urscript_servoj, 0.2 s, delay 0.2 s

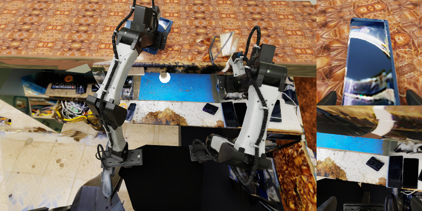R joints -21 64 92 -91 -10 -18, 199 -272 314, 48 1 -88, 1 -100 0, 94. L joints -26 104 124 -56 0 0, 444 18 376, 73 -35 -59, -43 -90 0, 89. Camera -169 43 875, 47 -2 -88, -7 -100 -1
servoj([-0.3581, 1.1191, 1.6022, -1.5861, -0.1757, -0.3199]) # right
rq_move(0) # right
servoj([-0.4473, 1.8223, 2.1709, -0.9775, -0.0023, -0.0072]) # left
rq_move(13) # left

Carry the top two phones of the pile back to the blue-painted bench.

servoj([-0.4474, 1.8221, 2.1701, -0.9762, -0.0042, -0.0079]) # left
rq_move(173) # left
